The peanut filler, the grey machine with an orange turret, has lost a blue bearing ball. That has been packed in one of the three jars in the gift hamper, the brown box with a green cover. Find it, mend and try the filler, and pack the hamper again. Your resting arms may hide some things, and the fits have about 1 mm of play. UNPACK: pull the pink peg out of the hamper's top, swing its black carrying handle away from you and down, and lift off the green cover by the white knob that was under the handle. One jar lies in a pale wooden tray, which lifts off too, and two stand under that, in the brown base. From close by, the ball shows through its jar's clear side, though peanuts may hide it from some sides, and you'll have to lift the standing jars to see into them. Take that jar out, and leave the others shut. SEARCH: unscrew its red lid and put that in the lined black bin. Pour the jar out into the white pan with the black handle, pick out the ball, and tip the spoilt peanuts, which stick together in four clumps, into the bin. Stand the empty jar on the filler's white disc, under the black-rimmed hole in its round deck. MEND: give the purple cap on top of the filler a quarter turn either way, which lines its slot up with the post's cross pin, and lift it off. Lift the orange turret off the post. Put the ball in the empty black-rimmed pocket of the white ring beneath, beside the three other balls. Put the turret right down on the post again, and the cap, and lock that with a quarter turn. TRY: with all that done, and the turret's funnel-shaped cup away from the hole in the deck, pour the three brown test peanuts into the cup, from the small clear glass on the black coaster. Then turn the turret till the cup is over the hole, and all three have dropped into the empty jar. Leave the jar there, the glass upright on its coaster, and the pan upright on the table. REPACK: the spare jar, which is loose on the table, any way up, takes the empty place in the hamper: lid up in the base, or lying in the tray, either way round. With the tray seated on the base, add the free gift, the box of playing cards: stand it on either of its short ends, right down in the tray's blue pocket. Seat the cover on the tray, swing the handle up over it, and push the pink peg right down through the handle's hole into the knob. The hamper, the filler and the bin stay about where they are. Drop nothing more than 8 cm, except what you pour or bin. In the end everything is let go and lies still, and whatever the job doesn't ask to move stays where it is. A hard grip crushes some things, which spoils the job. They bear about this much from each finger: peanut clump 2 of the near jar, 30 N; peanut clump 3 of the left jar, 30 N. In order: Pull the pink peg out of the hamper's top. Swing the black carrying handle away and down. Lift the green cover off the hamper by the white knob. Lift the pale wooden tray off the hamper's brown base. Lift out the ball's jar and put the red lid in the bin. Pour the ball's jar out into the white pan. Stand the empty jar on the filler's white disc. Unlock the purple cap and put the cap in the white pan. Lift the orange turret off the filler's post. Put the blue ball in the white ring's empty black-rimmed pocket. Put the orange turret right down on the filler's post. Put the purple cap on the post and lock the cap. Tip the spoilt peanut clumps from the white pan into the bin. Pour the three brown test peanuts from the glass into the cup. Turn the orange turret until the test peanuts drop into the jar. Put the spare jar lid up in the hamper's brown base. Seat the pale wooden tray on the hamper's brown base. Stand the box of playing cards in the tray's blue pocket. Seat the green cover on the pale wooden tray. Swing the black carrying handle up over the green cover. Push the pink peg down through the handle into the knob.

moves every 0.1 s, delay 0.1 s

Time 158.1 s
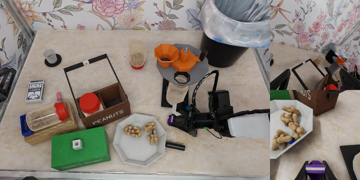C560 R527670319416551518520498598028 L403612336554492584568445451092

R501501500499500500518
R501501500499500500518
R500499499499499501512
R498497499
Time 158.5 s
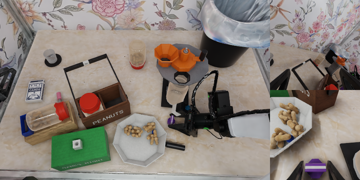C560 R528672319417553519521499598045 L403612336554492584568445451092

R497496500
R497496501501498502500
R497496501501498502500
R498496501501498502500
R502488500
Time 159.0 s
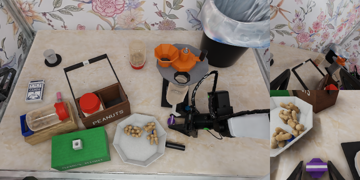C560 R528672318417553518521499598045 L403612336554492584568445451092

R507481500
R513473499
R517467498
R514469497501501501500
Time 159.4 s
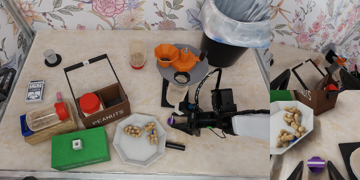C560 R530667318417552518520499598045 L403612336554492584568445451092

R510474494499501500500
R508473495498503500500
R508467498498505499500
R507453504499509499495
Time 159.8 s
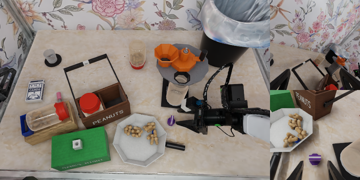C560 R534657318417552520522497598045 L403612336554492584568445451092

R506444508498513498495
R505438514496517497492
R504437517494520496494
R501443526492522495500
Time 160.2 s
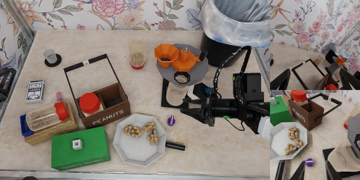C560 R534639321419550530531493595037 L403612336554492584568445451092

R499449533491524495500
R503466540491523494500
R508481545491523495500
R512492546491521494500
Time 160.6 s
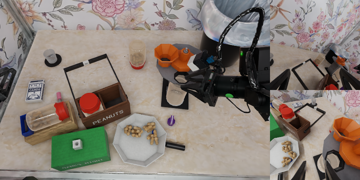C560 R533619333427554543548495588035 L403612336554492584568445451092

R517496542492520495500
R519492538496517495500
R520492531498515496500
R519494527498513497500
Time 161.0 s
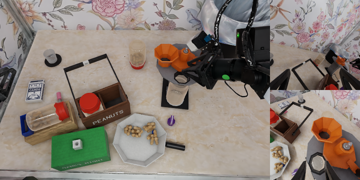C560 R536618344435559548559499581035 L403612336554492584568445451092

R518495524498512497500
R515496519499511497500
R513496517500509497500
R512497516500509498500
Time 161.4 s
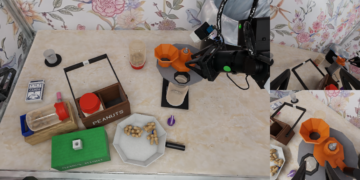C560 R539617348439561550564500577035 L403612336554492584568445451092

R511497518501509498500
R511498518501509498500
R511497518501508498500
R511495518502508498500
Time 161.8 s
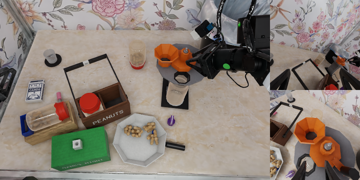C560 R539618351441563551566501575035 L403612336554492584568445451092

R510494515502507498500
R509495512502507498500
R508495510502506499500
R508496509502505499500
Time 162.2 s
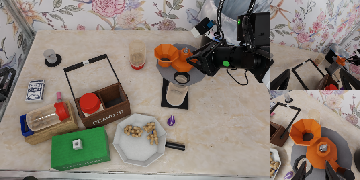C560 R540618353443563552568501574035 L403612336554492584568445451092

R508496509502505499500
R507496509502505499500
R506496508502504499500
R504496507502503499500
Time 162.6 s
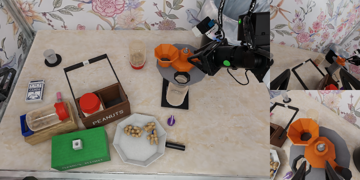C560 R541618354444563554570501572035 L403612336554492584568445451092

R503497505
R501498503
hold
hold
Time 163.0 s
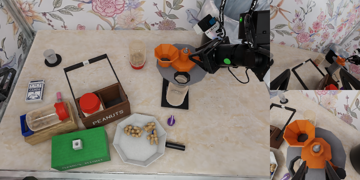C560 R542617355446563556571499570035 L403612336554492584568445451092

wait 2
R496504504
R492509508
R489512511
R489512511500501500500
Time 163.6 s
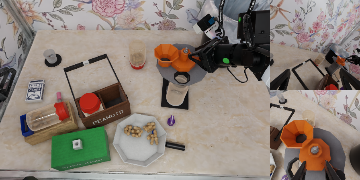C560 R542619357446563556572499569035 L403612336554492584568445451092

R487510508
R488507506
R490507505
R492508504
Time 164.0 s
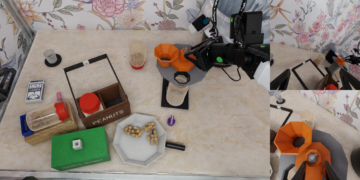C560 R540621360447563557572499569035 L403612336554492584568445451092

R491509506
R491511507
R491511507
R494507503
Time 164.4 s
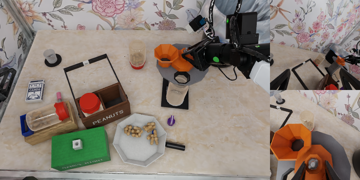C560 R538623361446563556572499569035 L403612336554492584568445451092

R496504502
R497503501
R497503501
R497503501501500500495
R497503500501500500495
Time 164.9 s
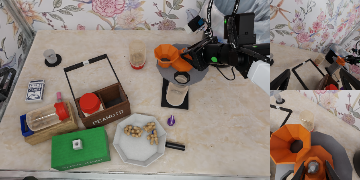C560 R538623362446563556572500569034 L403612336554492584568445451092

R498503501501501500495
R500504500500501500495
R501504500500501500495
R502504499500501499495
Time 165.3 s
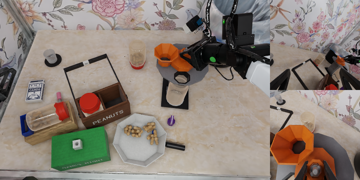C560 R537623362446562557572499570028 L403612336554492584568445451092

R501504499500500499495
R501504499499500499495
R502503499499500499508
R501504499
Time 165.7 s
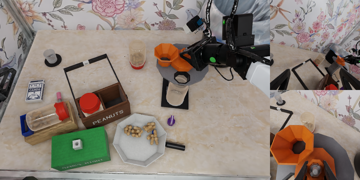C560 R537623362446562557572499569028 L403612336554492584568445451092

R501504499
R501503499
R501503499
R501504499
R501503499
R501503499
R501503499
R500503499
R501503499
R500503499
R501503499
R500501499
R500498500500500500500
R500490500
R500482500
R500471500501500501500
R500461500
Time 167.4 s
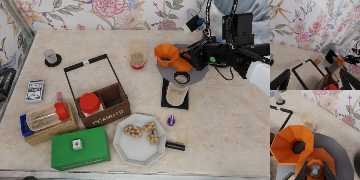C560 R536623362446563556572499569028 L403612336554492584568445451092

R498450499503500503500
R498441499504499503500
R498436499506499504500
R498438499506499504500
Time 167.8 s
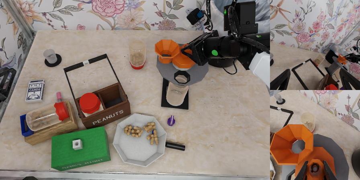C560 R537617362448566555573500569028 L403612336554492584568445451092

R498444499505499504500
R497448498505499504500
R498452495505498505500
R498455490504498505500
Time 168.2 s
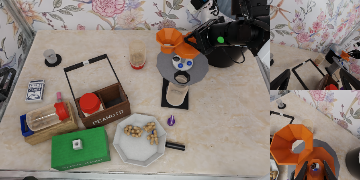C560 R537606363449565556573499568028 L403612336554492584568445451092

R502457482503497505500
R506457476503496505500
R512464466503496505500
R515467456504495505500
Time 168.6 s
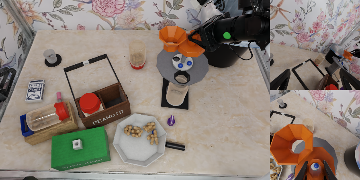C560 R540602360451568554574500568028 L403612336554492584568445451092

R512465454506494506500
R512470453507494507500
R511478456507493507500
R514487456505494507500
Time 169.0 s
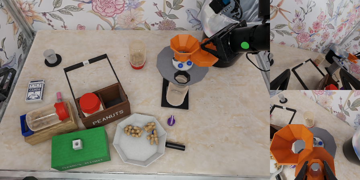C560 R548602347452570553574500567028 L403612336554492584568445451092

R506483468506494507500
R506484470507494508500
R507487469507494508500
R514493465507495508500
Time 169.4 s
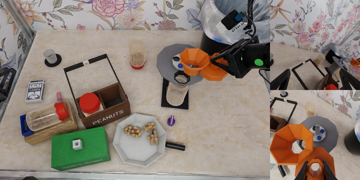C560 R554607340452571551574501567028 L403612336554492584568445451092

R507485473508494507500
R505487475509494507500
R506491476509494507500
R513499472507495508500
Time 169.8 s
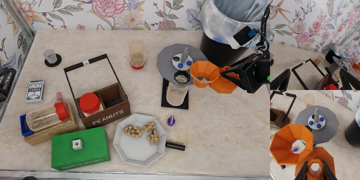C560 R561612332453572551575502567028 L403612336554492584568445451092

R507491478508495507500
R505493482509494507500
R505497483509494507500
R511504481509495508500
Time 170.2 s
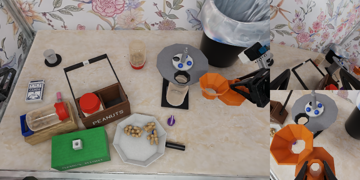C560 R570620325453572550575504566028 L403612336554492584568445451092

R506496487510496507500
R503497493511495507500
R503499500512494507500
R507506503512495507500
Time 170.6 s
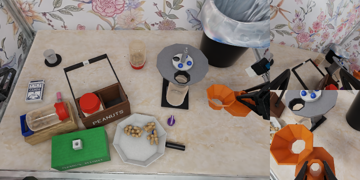C560 R576628321453573550576505565028 L403612336554492584568445451092

R508510514511496506500
R504511524512496506500
R502508531513496506500
R499504538513497506500
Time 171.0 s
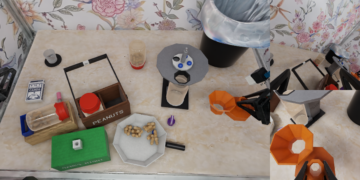C560 R581639323452573549576506565028 L403612336554492584568445451092

R496500544514497506500
R493498548514497506500
R490491537512497506500
R488490538511498506500
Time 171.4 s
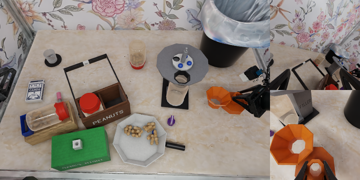C560 R583648334452571551575503566028 L403612336554492584568445451092

R488489541511498506500
R487492546511498506500
R488493550510498506500
R490489553512499505500
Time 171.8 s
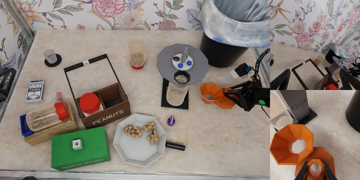C560 R580657343450570551573504568028 L403612336554492584568445451092

R493481544512499504500
R493481536512499504500
R493482532510499504500
R493486529510499505500
